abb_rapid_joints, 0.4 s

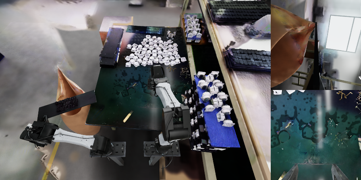R joints 6 84 59 -31 6 9, 376 -138 239, 55 -5 -83, -9 -100 0, 55. L joints 81 162 93 39 70 -66, 240 658 35, 97 15 -18, 16 10 98, 4. Camera -157 -19 1028, 53 1 -85, -1 -100 -2
T_ROB_R: MoveAbsJ [6.1,84.5,59.3,-31.4,6.1,8.9], vmax, fine, tool0;
T_ROB_R: g_MoveTo 54.7;
T_ROB_L: MoveAbsJ [81.1,162.5,93.2,39.4,69.8,-66.0], vmax, fine, tool0;
T_ROB_L: g_MoveTo 3.7;

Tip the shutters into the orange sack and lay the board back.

T_ROB_R: g_MoveTo 54.0;
T_ROB_L: MoveAbsJ [78.8,150.7,104.7,-13.4,54.9,-42.1], vmax, fine, tool0;
T_ROB_L: g_MoveTo 0.0;
